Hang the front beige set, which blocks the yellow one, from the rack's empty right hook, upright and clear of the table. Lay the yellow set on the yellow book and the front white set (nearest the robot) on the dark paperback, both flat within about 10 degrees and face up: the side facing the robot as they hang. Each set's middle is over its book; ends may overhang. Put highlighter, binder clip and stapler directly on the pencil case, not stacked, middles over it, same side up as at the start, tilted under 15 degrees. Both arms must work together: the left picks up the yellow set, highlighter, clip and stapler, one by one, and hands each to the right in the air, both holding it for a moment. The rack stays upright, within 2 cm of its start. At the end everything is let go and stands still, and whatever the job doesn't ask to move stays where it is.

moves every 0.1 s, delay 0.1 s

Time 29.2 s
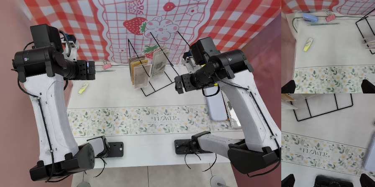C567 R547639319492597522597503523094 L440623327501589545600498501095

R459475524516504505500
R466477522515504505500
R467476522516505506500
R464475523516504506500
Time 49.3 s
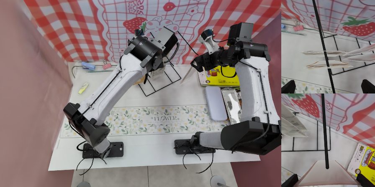C567 R566638352473582550589501546084 L499629343487582556597500524095

R496500508500498499500
R496500508
R496500507
R496502505500498499500
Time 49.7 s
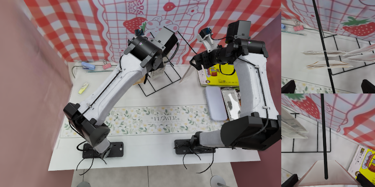C567 R564638354473583549588501547084 L499629343487582556597500524095

R498501505
R499500504
R499499502
R499499502
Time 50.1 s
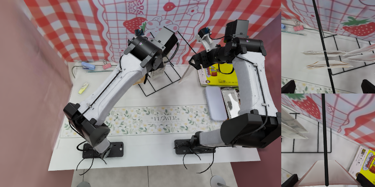C567 R564639355472583548588502548084 L499629343487582556597500524095

R499499501
hold
hold
hold
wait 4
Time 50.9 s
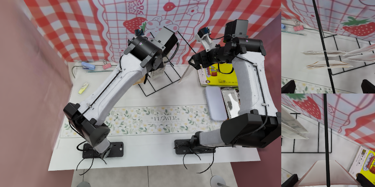C567 R563639355472583548587501549084 L499629343487582556597500524095

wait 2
R501499502
R500500503
R499500504
R498501506500499500500
R497501507
R497502508499499500500
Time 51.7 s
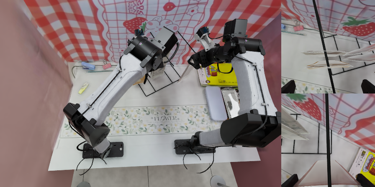C567 R563638356472583549587501549084 L499629343487581556597499524095

R497503507
R498502505
R500502502
R501501501
